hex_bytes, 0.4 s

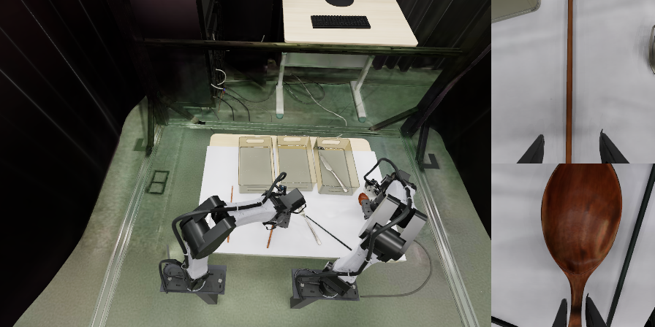R 479 933 381, 2 100 2, 100 -2 -1, 15. L 117 936 378, 10 95 28, 96 -2 -27, 47. Camera 981, 0 83 56, 100 0 0

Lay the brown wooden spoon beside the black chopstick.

80C8008807F28047F4FFF7DC7F88737FC7FB80879E
